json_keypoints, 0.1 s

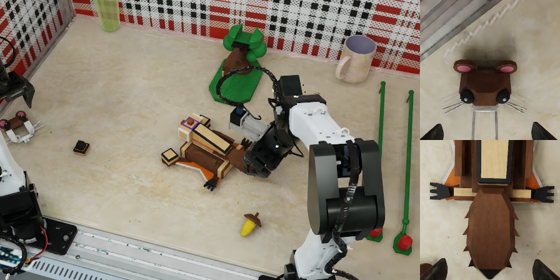R 265 -147 95, 13 39 -91, 95 -32 1, 79. L 254 478 79, -1 -3 -100, 83 -55 1, 85. Camera -397 -216 952, 62 17 -77, 27 -96 0
{"right": {"points": [248.6, -193.6, 204.6, 217.9, -131.5, 94.8, 311.7, -162.8, 95.4]}, "left": {"points": [254.5, 481.4, 199.3, 297.8, 449.0, 79.9, 210.0, 506.9, 78.8]}}

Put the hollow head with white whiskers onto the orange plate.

{"right": {"points": [248.0, -193.0, 206.3, 217.1, -129.9, 97.0, 311.5, -161.1, 97.5]}, "left": {"points": [254.3, 485.3, 202.3, 298.7, 455.1, 82.6, 212.3, 516.4, 81.9]}}
